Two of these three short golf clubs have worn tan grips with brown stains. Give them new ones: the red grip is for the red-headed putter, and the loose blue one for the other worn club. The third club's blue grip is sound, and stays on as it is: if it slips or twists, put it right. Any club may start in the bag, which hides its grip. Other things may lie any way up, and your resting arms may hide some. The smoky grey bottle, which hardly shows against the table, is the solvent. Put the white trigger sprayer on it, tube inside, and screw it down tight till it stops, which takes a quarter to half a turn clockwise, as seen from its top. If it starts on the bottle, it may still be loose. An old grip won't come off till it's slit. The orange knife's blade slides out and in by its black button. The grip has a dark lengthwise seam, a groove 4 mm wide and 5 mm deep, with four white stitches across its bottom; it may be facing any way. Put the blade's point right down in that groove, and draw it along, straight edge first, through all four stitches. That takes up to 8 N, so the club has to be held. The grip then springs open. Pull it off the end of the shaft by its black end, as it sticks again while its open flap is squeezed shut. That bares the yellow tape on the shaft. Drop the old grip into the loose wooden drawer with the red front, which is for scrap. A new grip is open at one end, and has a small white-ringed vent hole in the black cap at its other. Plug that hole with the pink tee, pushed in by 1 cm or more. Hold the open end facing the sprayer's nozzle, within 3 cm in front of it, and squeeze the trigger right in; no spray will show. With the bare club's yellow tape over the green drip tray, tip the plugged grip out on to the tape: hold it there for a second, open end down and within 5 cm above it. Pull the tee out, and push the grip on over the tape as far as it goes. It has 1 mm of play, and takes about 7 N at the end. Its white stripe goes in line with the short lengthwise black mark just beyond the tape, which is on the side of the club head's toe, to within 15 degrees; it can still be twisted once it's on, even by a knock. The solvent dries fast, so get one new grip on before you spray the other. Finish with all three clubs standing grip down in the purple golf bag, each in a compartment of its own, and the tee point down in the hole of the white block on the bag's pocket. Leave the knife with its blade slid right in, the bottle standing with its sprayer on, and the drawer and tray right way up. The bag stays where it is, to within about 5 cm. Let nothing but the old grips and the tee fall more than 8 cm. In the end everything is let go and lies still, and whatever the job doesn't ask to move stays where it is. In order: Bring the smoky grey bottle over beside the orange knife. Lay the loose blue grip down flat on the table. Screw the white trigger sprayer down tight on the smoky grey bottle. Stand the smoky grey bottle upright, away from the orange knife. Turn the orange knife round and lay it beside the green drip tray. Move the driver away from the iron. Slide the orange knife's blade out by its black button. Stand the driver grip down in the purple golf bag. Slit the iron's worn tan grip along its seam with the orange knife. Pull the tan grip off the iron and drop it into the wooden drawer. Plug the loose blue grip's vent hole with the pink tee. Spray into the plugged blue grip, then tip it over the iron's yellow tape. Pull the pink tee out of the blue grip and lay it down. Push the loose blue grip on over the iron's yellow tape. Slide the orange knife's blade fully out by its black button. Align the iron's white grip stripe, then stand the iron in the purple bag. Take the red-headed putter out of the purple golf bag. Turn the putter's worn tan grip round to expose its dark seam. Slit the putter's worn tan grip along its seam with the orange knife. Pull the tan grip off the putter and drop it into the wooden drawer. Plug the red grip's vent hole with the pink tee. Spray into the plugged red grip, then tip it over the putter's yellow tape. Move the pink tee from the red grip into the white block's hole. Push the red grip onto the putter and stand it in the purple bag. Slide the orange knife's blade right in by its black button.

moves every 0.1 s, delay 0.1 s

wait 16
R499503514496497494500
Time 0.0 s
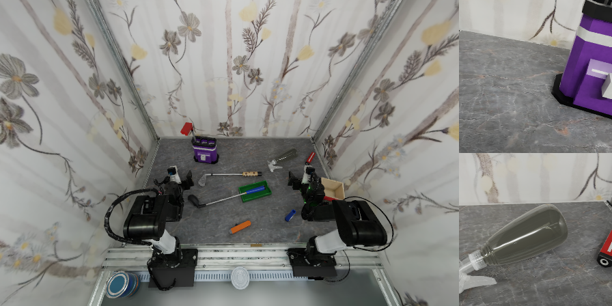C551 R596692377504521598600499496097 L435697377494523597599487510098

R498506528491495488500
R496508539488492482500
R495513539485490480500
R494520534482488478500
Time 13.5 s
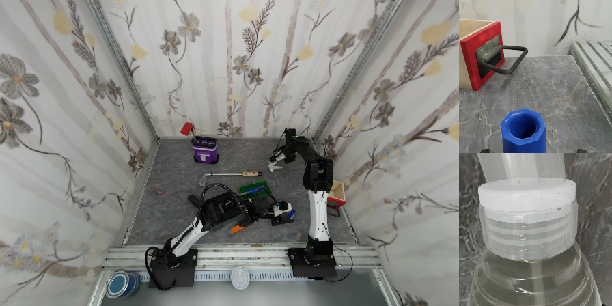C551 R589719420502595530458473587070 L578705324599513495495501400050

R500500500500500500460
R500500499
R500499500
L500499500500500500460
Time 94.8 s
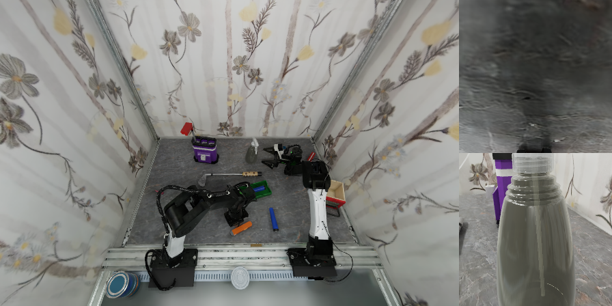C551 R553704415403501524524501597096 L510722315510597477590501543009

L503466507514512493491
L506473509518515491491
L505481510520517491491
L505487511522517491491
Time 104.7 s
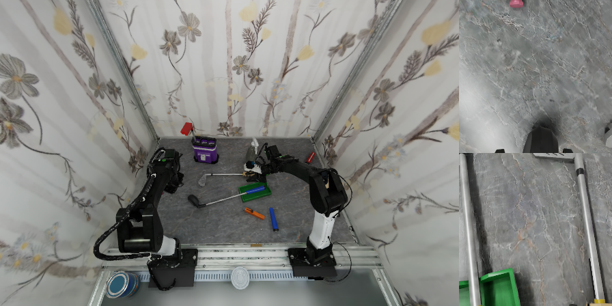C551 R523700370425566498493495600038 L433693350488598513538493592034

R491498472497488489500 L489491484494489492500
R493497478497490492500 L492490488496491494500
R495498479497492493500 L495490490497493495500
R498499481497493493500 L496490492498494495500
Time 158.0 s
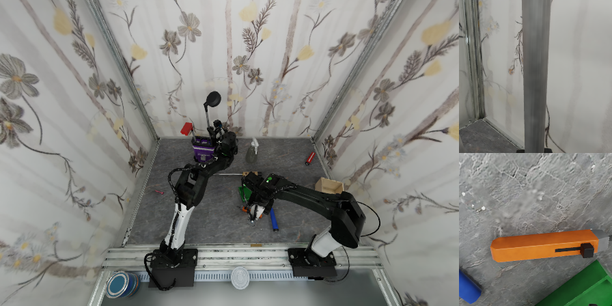C551 R535701329495600505411493546061 L472657422435494576576495565010

L501531504495500502490
L501526504495500503490
L501524503495500503490
L501523503495500503490
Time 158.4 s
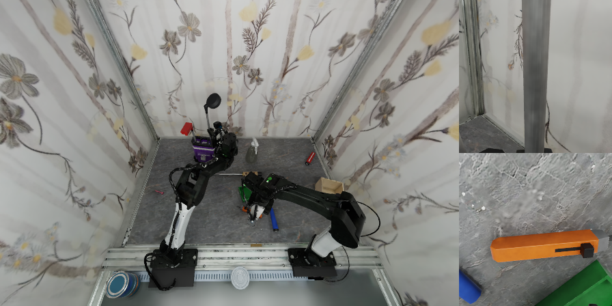C551 R535701329495600505411493546061 L472659423435495576576495565010

L501522503495500503490
L501522503495500503490
L501523503495500503490
L501522503495500503490
L501522503495500503490
L500522503495500503490
L501522503495500503490
L501522503495500503490
L500522503495500503490
L500500500500500500490
hold
hold
hold
hold
L500500500
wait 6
L500504501
L500508501498500501490
L500511501
L500514502497500502490
L500515502497500502490
L501518502496500502490
L501521503496500502490
L500523503495500503490
L500522503495500503490
L501522503495500503490
L501523503495500503490
L501522503495500503490
L501522503495500503490
L500522503495500503490
L500522503495500503490
L501522503495500503490
L501522503495500503490
L500522503495500503490
L501522503495500503490
L500522503495500503490
L501522503495500503490
L500500500500500500490
hold
hold
hold
hold
hold
L500500500
hold
hold
hold
hold
hold
L500504501
L500508501498500501490
L500508501
L500511501
L500514502497500502490
L501515502497500502490
L500518502496500502490
L500521503496500502490
L501522503495500503490
L500522503495500503490
L500522503495500503490
L501522503495500503490
L501522503495500503490
L500522503495500503490
L500522503495500503490
L500522503496500502490
L500522503496500502490
L500522503495500503490
L500521503495500503490
L500521503496500503490
L501521503496500502490
L500521503496500502490
L500521502496500502490
L500521503496500503490
L500521503496500503490
L500500500500500500490
hold
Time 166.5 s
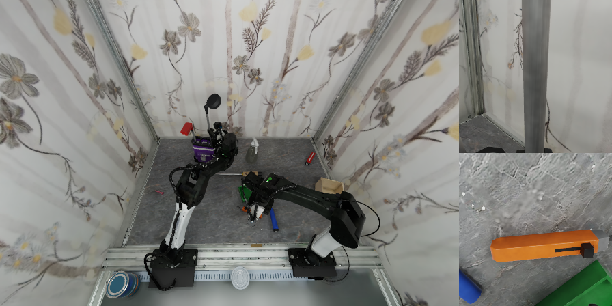C551 R535701329495600505411493546061 L472659423435495576576495565010

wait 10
L500502500
L500505500
L500507500
L500509500
L500512500
L500514500
L500513500
L500513501
L500512501
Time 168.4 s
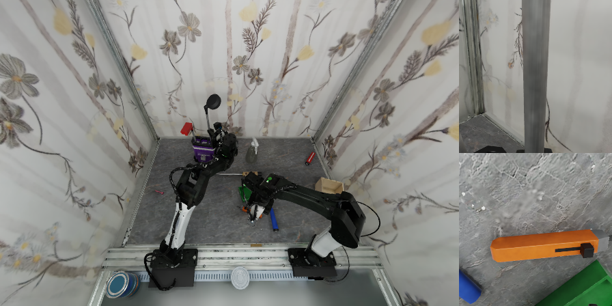C551 R535701329495600505411493546061 L472660423435495576576495565010

L500512501
L500512501
L500512501
L500512501
L501512501
L501510501
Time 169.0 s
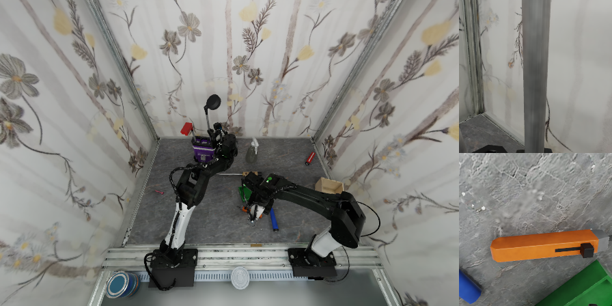C551 R535701329495600505411493546061 L472661423435495576576495565010

L501507501
L500504500
L500503500
L500503500
L500503500
L500503501
L501503501
L500503501
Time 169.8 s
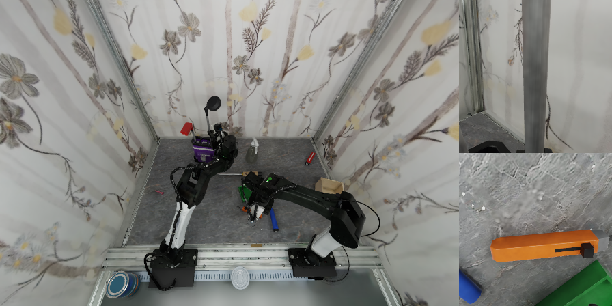C551 R535701329495600505411493546061 L472662423435495576576495565010

L501502501
L500502501
L500502501
L500502501
L500504501
L500506501
L500507501
L500508500
L500506500500500500540
L500504500500500500540
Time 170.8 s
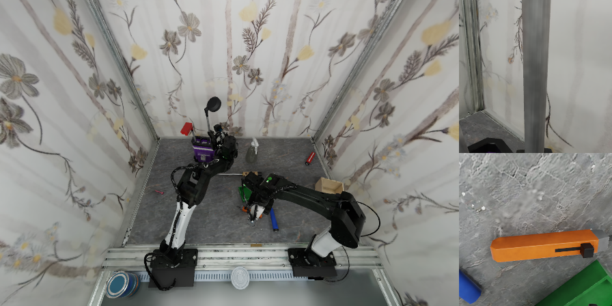C551 R535701329495600505411493546061 L472664423435495576576495565021

L500503500500500500539
L500505501498500501512
L501506501497500501506
L501507501497500502500
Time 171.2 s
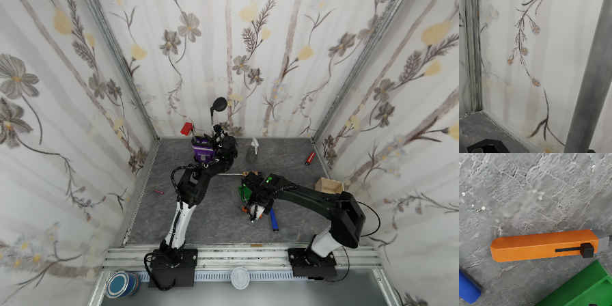C551 R535701329495600505411493546061 L472663423435494576576492565059

L500507501497500502500
L500507501497500502500
L501507501496500502500
L501507501496500502500
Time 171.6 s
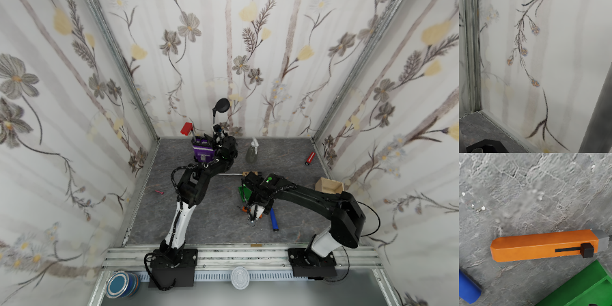C551 R535701329495600505411493546061 L472663423435494576576491565059

L501508501496500502500
L500508501496500502500
L511507490495500503500
L521506479495500504500
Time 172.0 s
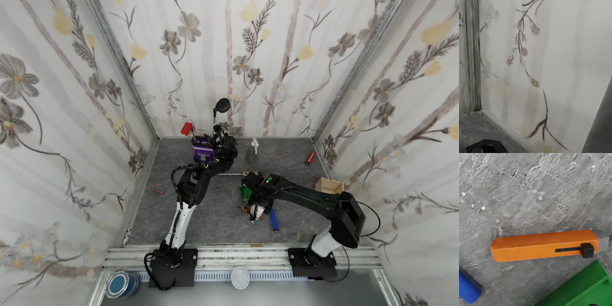C551 R535701329495600505411493546061 L472663422435494576576491564059

L527504471495500504500
L527495476493502507500
L520486484491503509500
L512479496488505513500
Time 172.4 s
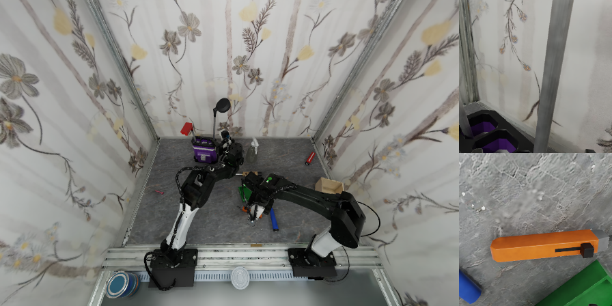C551 R535701329495600505411493546061 L484668416440495580580499560059

L507478505485506516500
L508481510482509519500
L511483513480511520500
L510483513480512520500
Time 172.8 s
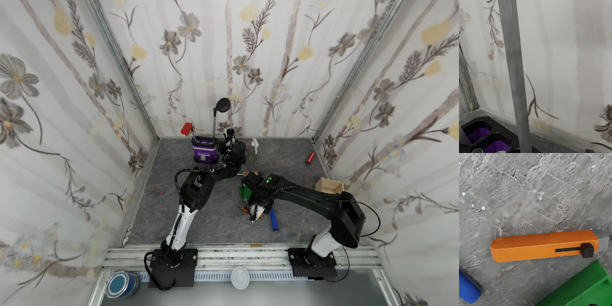C551 R535701329495600505411493546061 L488666418447499585583520552059

L509482512480512520500
L506483510480513519500
L505485508480513519500
R499503501500507503484 L504487505480513518500
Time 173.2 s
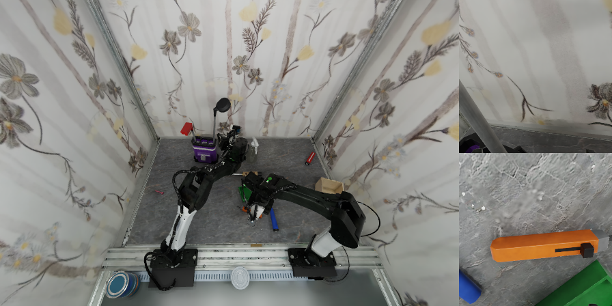C551 R535701329495600505411493546061 L492666422458507591583543535059

R498506502501513507484 L505487503480513518500
R497508503501519510491 L504488500480513517500
R496506502501522513500 L503489498480513517500
R492501504502524516500 L500490494480514516500
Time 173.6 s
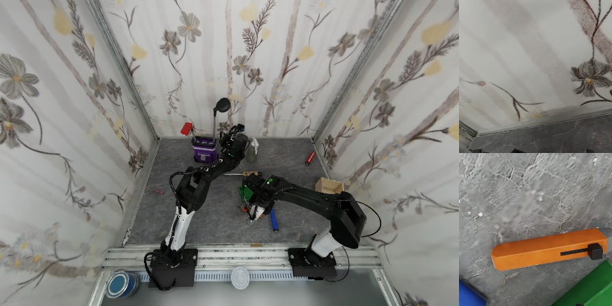C551 R536705329492600505418491557045 L495667423470520593579560513059

R490500505502525518500 L499490492479514516500
R490500505501525518500 L498491488479514515500
R490500505501525518500 L497490486480514515500
R489499505500525519500 L496492482479514514500
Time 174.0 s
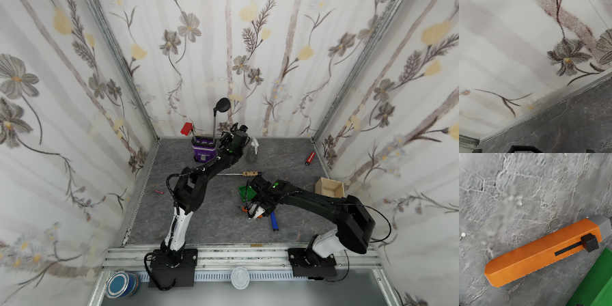C551 R536707330482598509436481574045 L497670422479536591569571488059

R489498505500524519500 L494493480479515514500
R489497506499524520500 L492494478479515513500
R489497506499524520500 L491495476479515512500
R489496506499524521500 L490497476479515511500
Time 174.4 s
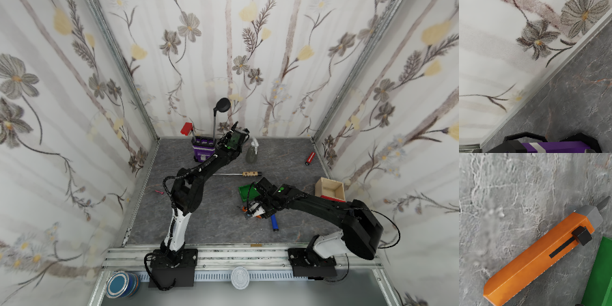C551 R536709330472595512457476587045 L498673417488553584557573463059

R489495506499523521500 L489499475478515510500
R489494506498523522500 L487502475478516509500
R489493506498522522500 L486504474478516509500
R489492506497522523500 L485509475477516508500
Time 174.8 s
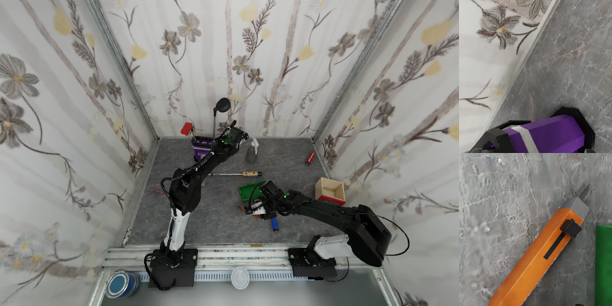C551 R536711330462591517481474595045 L496677412495569572544567440059

R489491505497522523500 L485511476477516507500
R489490506497521523500 L485516478477517505500
R490489505497521524500 L485526478475517505500
R490488505496520524500 L485534476473518504477
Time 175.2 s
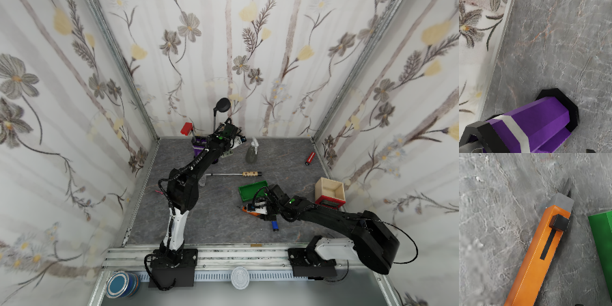C551 R536712330452585522506478598045 L493679408502581559532555423059

R491488505496520524500 L486536474472518503477
R491486505496519525500 L486532470472518500487
R492486504496518525500 L487526469473518498500
R491485505498513520500 L491517473479514498500
